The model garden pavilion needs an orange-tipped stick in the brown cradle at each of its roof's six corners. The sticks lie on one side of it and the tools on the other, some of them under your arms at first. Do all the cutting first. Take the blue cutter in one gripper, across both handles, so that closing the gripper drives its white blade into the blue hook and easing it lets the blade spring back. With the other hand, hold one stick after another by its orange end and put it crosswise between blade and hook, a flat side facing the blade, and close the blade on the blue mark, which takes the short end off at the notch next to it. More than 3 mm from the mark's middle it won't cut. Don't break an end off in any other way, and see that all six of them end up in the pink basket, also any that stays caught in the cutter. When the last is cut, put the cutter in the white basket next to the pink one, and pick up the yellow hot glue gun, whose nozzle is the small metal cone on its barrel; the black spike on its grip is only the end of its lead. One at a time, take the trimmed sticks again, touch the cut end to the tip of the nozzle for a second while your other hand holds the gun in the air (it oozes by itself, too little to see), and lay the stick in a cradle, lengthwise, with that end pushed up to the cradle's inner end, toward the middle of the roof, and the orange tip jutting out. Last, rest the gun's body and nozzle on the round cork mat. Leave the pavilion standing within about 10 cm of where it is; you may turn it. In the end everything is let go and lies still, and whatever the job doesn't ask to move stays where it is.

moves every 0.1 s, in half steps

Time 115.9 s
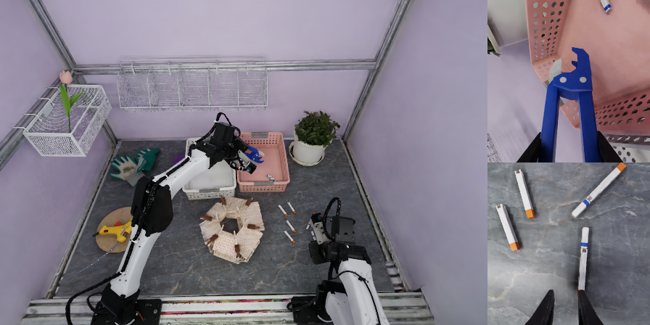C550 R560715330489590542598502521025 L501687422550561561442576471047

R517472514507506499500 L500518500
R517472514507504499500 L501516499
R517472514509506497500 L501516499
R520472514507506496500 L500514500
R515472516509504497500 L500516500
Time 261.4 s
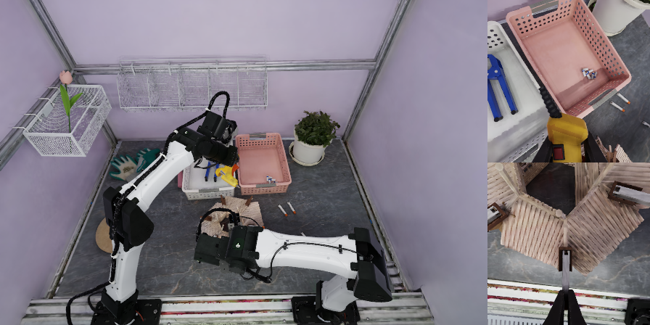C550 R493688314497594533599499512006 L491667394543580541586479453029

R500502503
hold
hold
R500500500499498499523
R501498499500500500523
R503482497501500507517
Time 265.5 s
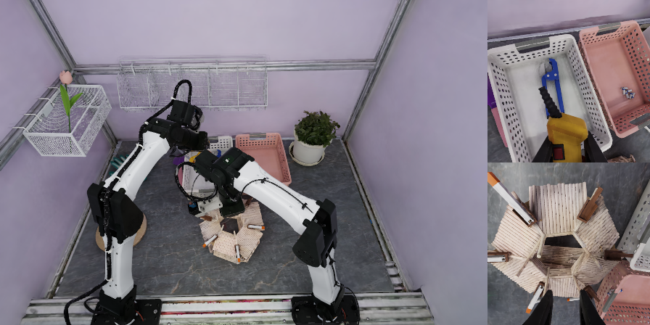C550 R487675345496600507470492595028 L464666411532580551594479474029

R493500490492482500500 L487510501
R494498486491488503500 L490510501
R494496486491492503500 L494510500
R494496486493496504500 L494510500
R494496486493496504500 L494510500
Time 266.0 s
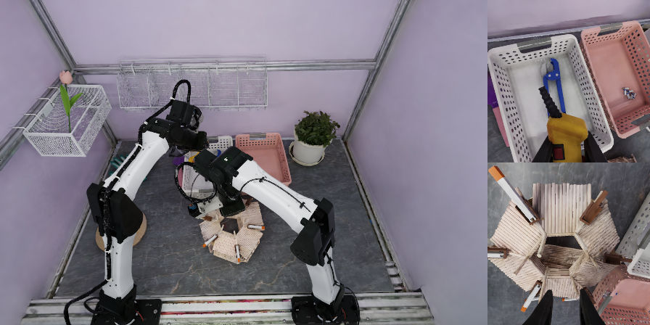C550 R487675345497600506465494593028 L463666411532580550594479475029

R493498487493498504500 L494508500
R496498490494498503500 L496504501
R497498494 L497498503
L497496503
L499494501
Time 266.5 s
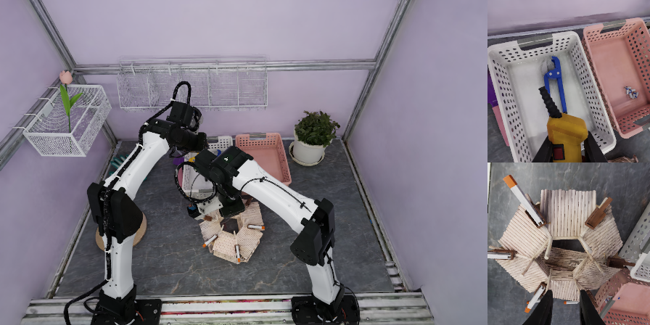C550 R486674343495600503464496593028 L463667411531581550595479475029

L499496501
L499496499
L499496499
L499496499
L499492499
L499492499
L500492500
L501492499
L501492499
L501492499
L501492499
L501494499
L501494499
L501494499
L501494499
R499518499497500494500 L501494499
R500534497493500490500 L501494499
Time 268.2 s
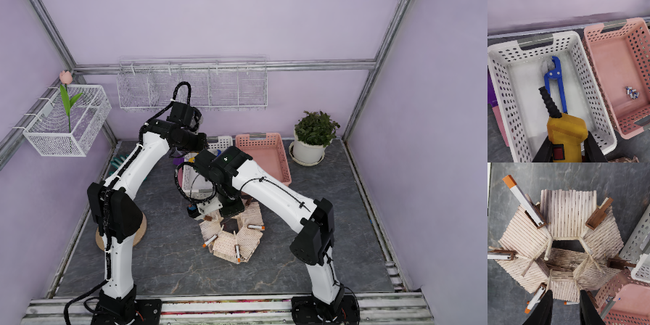C550 R486675343496600502464497593028 L462668411531581550595479475029

R501550496492500489510 L500494500
R503556494493502490510 L501494499
R503554494496502493516 L500494500
R499546499500502497511 L500496497
R497530503501502501506
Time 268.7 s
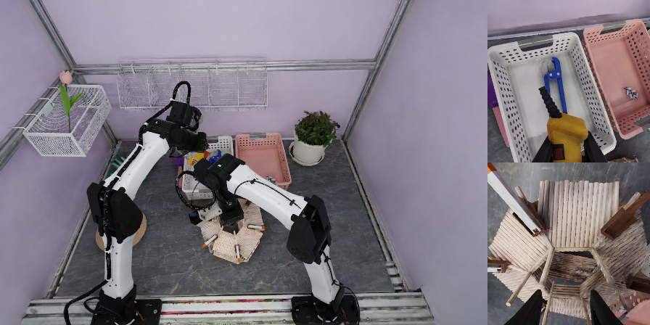C550 R487685343502600497464504593048 L462667411531581550595479475029

R497524503503502503508
R497520503504502504508
R497516500
R499504499504502504513 L500504500
R497494500504502504513 L500504500
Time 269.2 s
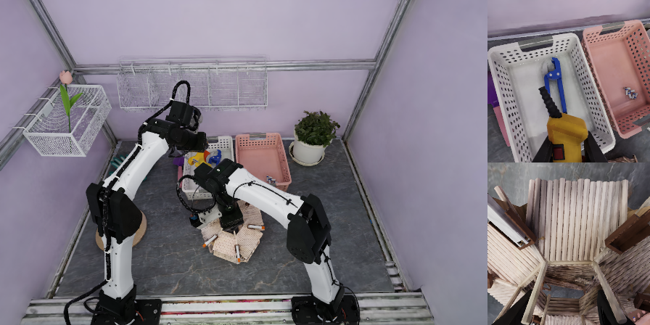C550 R486690343502600497464504593065 L462667411531581550594479475029

R501492499503502503506
R503492497
R503492497
R503492497
R503490497503502503507
R501490499503500503507
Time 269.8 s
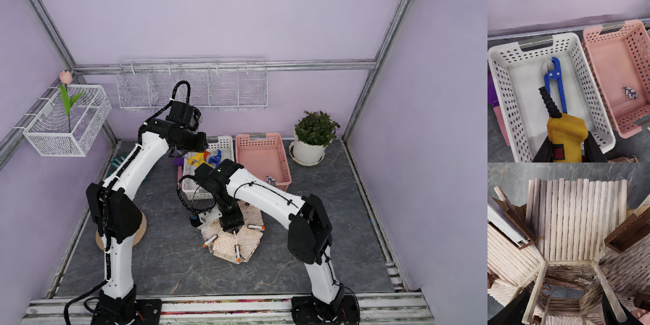C550 R487689343501600498464503593073 L462667411531581550594479475029

R501492499
hold
hold
hold
R500502500500500500506
R500502500500500500506
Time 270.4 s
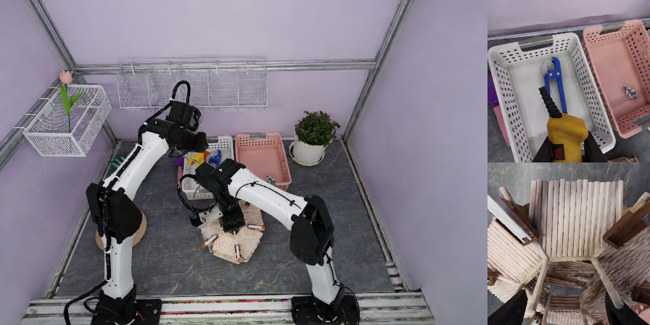C550 R487688343500600498464501593078 L462667411531581550594479475029

hold
hold
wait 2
R503502500499500499507
R503502500499500499507
R503502500499500499506
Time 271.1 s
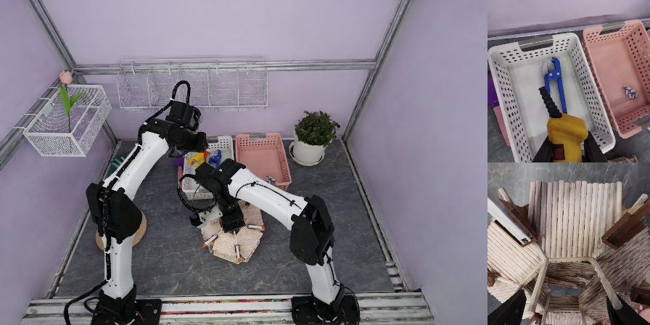C550 R486688343500600499464501593080 L462667411531581550594479475029

R501502499499500499506
R501502499499500499506
R501498499499500499506
R501494499499500499506
R501494499499510499506
R501494499499518499506
R501494499499536499506
R500494500499550499506
R500494500499568499506
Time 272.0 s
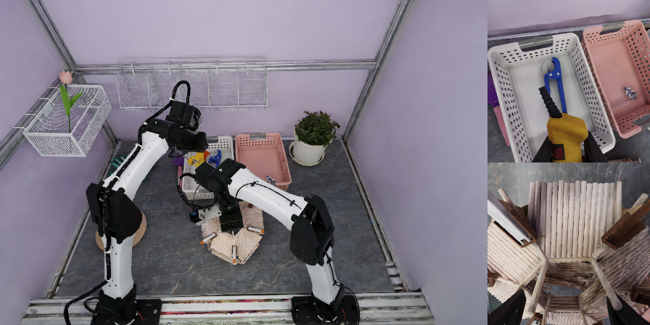C550 R487688343500600498480501598080 L462667411531581550594479475029

R500494500499582499506
R499494501500592500506
R499494501500598500506
R496494501500600500506
R496494501500602500506
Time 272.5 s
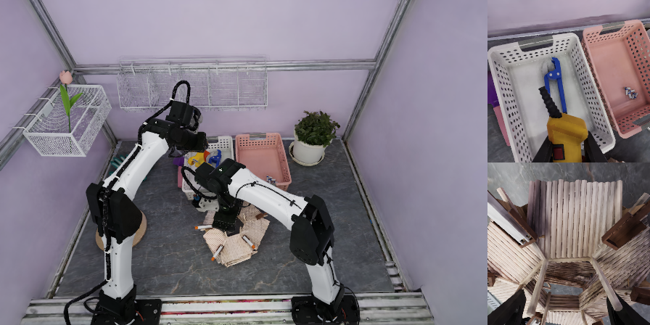C550 R487688342501600498533502594080 L462667411531581550594479475029

R494494503500602500506
R493494504501602501506
R493494507501602501506
R493494507503602503506
R491494506503602503506
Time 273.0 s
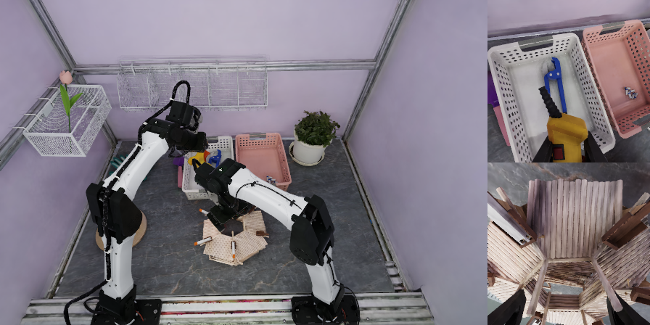C550 R487688341501600498581501559080 L462667411531581550594479475029

R491496506503602503506
R490496507503602503506
R493496510504602501506
R493496510504602501506
R493496510506602500506
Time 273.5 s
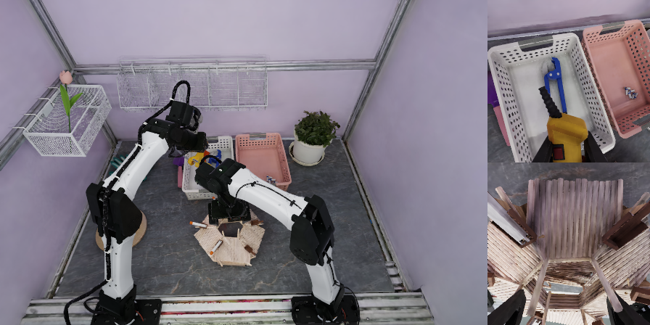C550 R486688340499600497600501503080 L462667411531581550594479475029

R494496511504604499506
R496496513504604499506
R496496513504594499506
R497496511504584499506
R497496511506568497506
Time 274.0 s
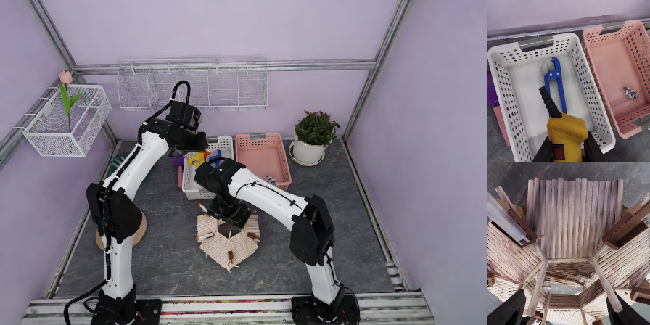C550 R486688340499600497587499450080 L462667411531581550594479475029

R497496511506554497506
R498496513506536497506
R500496511506522497506
R500502511506514497506
R500506511506508497506
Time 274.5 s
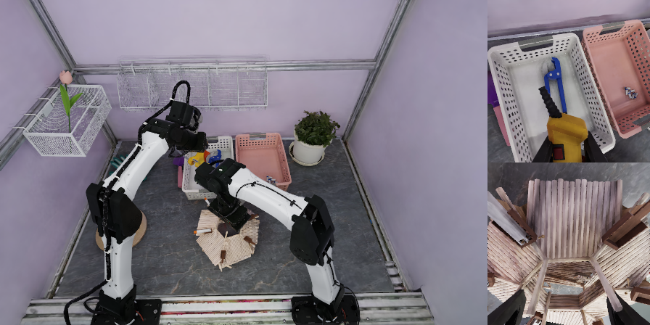C550 R485688341499600497577499436080 L462667411531581550594479475029

R500508511506506497506
R500512511506504497506
R500510511506504497506
R501510513506502497506
R501510513506502497500
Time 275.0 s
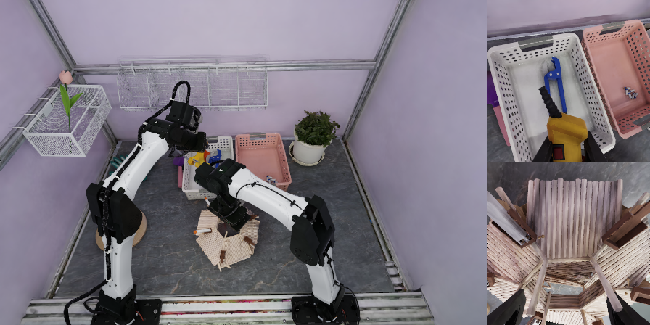C550 R485688341498600498576500435080 L462667411531581550594479475029

R501508513506502497500
R500508511504502496496
R500506511504502496495
R500504511504502496491
R501504510503502497495
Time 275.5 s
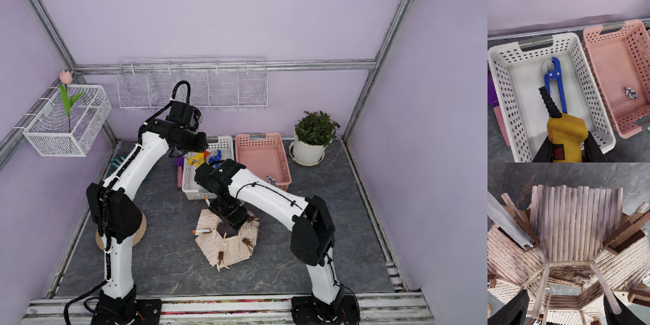C550 R486688341499600499575500434073 L462667411531581550595479475029

R500504508
R497504506
R497504503
R497504503
R497504503
R497504503
R496502501
R494500503
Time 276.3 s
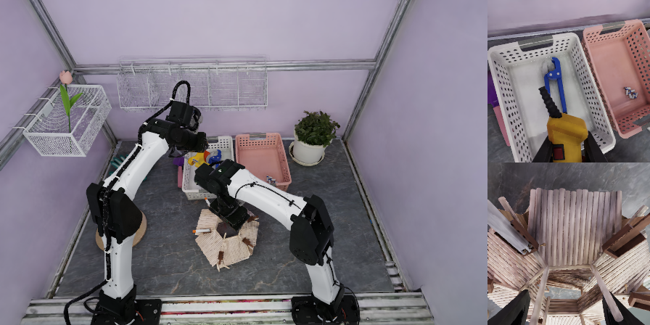C550 R486689341501600499575499434072 L462667411531581550595479475029

R494496503
R496496504
R497496503
R496496501
R496496501
R496496501
hold
